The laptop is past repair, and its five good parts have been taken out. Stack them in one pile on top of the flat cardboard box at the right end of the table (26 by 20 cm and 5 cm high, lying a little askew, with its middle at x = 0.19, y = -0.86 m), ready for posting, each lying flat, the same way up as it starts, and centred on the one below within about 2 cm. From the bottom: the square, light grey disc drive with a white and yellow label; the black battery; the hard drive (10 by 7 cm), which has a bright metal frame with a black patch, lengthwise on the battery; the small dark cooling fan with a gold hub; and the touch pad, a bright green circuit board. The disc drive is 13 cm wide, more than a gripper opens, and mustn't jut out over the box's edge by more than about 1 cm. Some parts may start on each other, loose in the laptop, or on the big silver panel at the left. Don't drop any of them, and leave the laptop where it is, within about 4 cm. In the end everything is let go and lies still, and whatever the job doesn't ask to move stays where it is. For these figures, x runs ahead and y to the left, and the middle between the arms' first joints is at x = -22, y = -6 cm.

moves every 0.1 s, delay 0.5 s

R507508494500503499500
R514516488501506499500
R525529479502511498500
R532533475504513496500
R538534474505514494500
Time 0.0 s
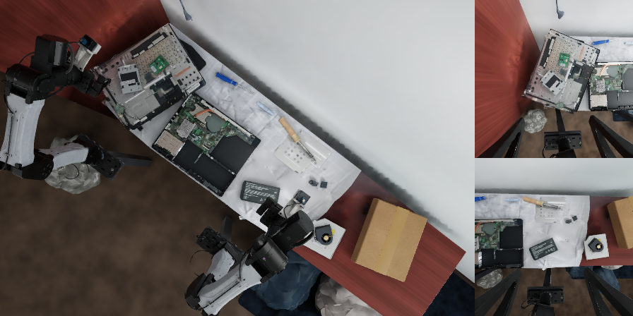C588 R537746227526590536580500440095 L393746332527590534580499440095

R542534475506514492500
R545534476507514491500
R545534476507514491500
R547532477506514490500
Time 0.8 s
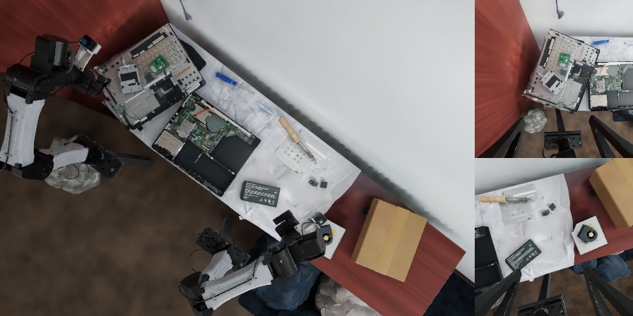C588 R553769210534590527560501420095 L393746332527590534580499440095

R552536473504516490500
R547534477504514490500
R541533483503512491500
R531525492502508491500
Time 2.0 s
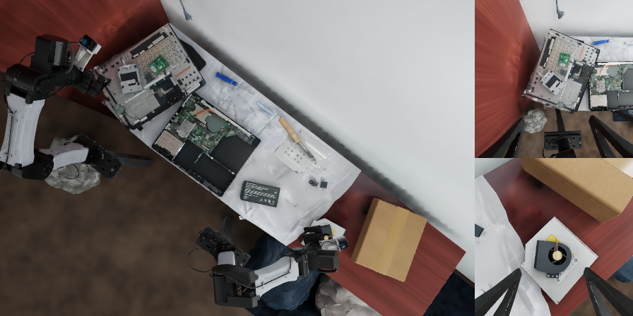C588 R582804190554583516528500404095 L393746332527590534580499440095

R500502498
R500502498
R501501498
R500501498
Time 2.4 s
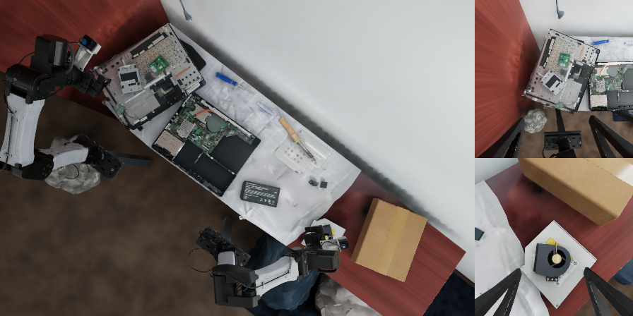C588 R583804190556582516527500404095 L393746332527590534580499440095

R500501498
R500501498
R500501498
R500501498
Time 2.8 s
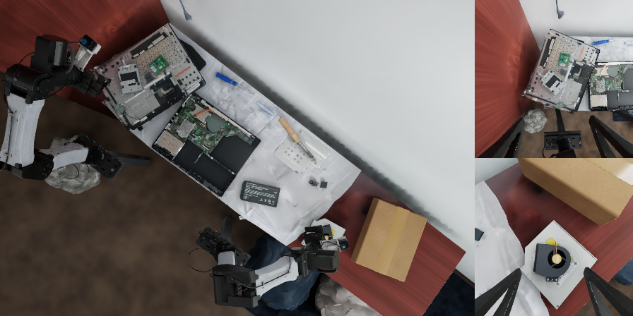C588 R583804190556581516527500404095 L393746332527590534580499440095

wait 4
R502502501500501500500
R504504501500502501500
R505505502
R506506503500502501500
R508503504500503499500
R509500504500503498500
R510501505500502498500
R509503506500502499500
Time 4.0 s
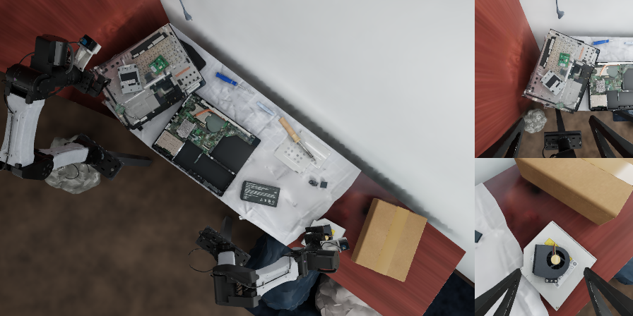C588 R584805190556581515525501403095 L393746332527590534580499440095

R509504506
R508503507
R508503506500501498500
R508502506
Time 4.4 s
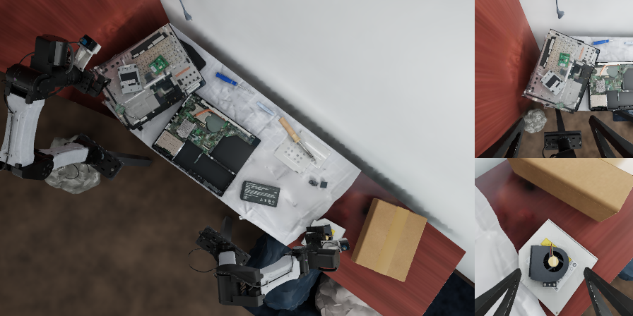C588 R584807189556582513521501402095 L393746332527590534580499440095

R507504506
R505506505
R503507506
R501509505
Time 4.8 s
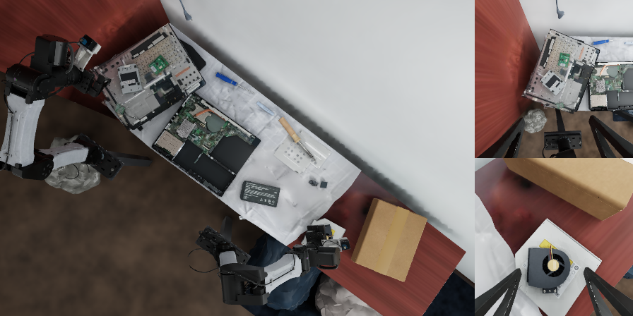C588 R585810189555583511519501402095 L393746332527590534580499440095

R500510505
R500510505
R500510505
R501510505
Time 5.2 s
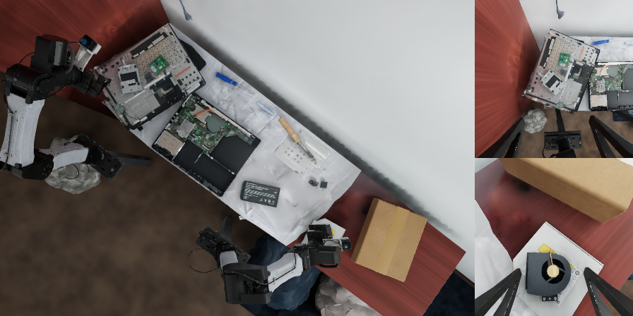C588 R587811189557582511517501401095 L393746332527590534580499440095

R500509505
R500507505
R498507505
R497507505
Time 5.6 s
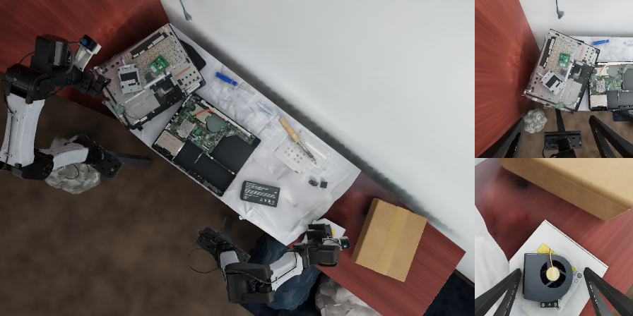C588 R587813189557582511517501401095 L393746332527590534580499440095

R496507505499498502500
R496507505499498503500
R496507505499498503500
R496507505499498503500
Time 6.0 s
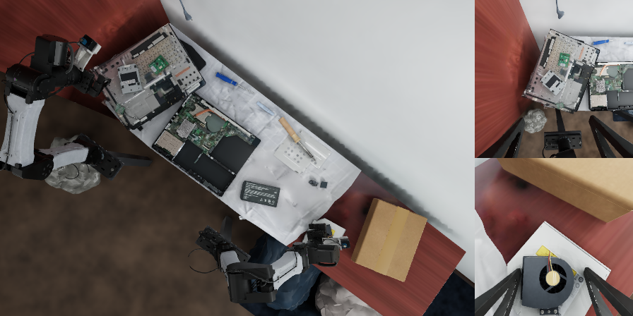C588 R588814189559580511517501401095 L393746332527590534580499440095

R496507505499498503500
R496507505499498503500
R495507504499499503500
R495507503499499503500
R495507501499499503500
R494507500499499503460
R494507500499499503460
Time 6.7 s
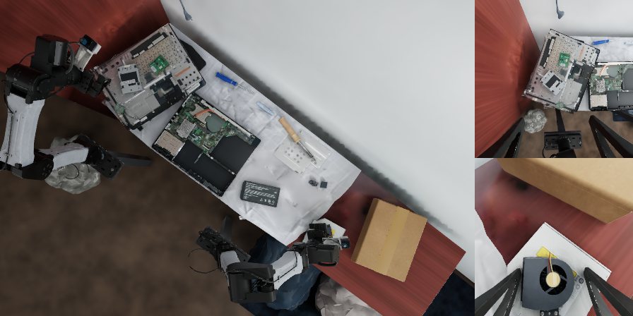C588 R588814190559580511517501401095 L393746332527590534580499440095

R494507499499500504476
R494507498499500504480
R494507498499500504480
R494507498499500504480
